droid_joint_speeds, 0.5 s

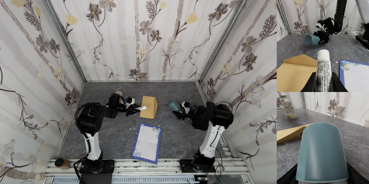R joints -15 123 35 64 -63 -22, 396 -256 47, 63 75 -20, 77 -64 0, 71. L joints -14 112 50 38 73 23, 344 52 134, 1 -99 -13, -100 -1 0, 24. Camera -132 57 900, 64 0 -77, -1 -100 0

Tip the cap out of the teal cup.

[0.00, 0.00, 0.00, 0.00, 0.00, 0.00, 0.30, 0.00, 0.00, 0.00, 0.00, 0.00, 0.00, 1.00]
